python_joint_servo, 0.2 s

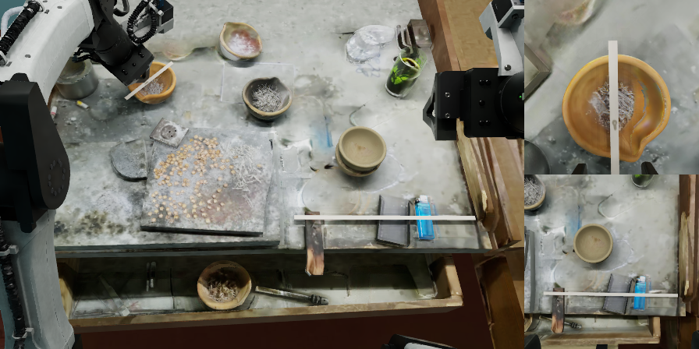R joints -13 77 99 -84 -7 -12, 275 -270 313, 48 1 -87, 2 -100 0, 94. L joints -3 130 116 -57 6 40, 518 179 94, 32 -13 -94, -68 -73 -12, 34. Camera -3 -1 703, 45 -6 -89, -3 -100 6
right.servo_j([-0.222, 1.338, 1.720, -1.461, -0.123, -0.214])
right.gripper.move(0.094)
left.servo_j([-0.060, 2.269, 2.021, -0.994, 0.110, 0.690])
left.gripper.move(0.034)

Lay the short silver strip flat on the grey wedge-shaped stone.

left.servo_j([-0.072, 2.308, 1.992, -0.906, 0.105, 0.664])
left.gripper.move(0.033)
